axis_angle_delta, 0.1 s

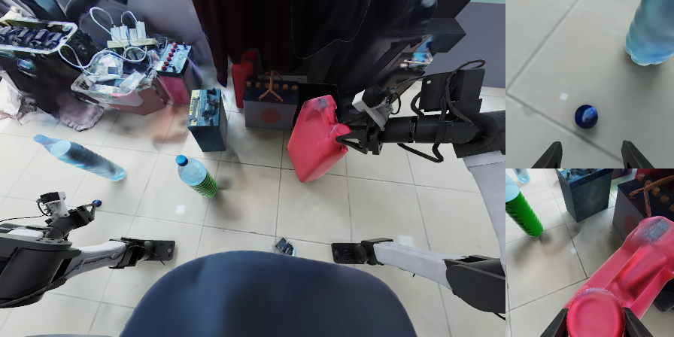R 320 -248 339, 38 68 -62, 87 -49 -1, 47. L 146 658 67, 66 23 -72, 34 -94 2, 54. Camera 51 -4 725, 38 1 -92, 1 -100 -1

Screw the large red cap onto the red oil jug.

right position: 0.1 -0.3 -1.2; rotation: -0.59 0.58 -0.56 2.7; gripper: 4.5
left position: 0.0 0.0 0.0; gripper: 5.3
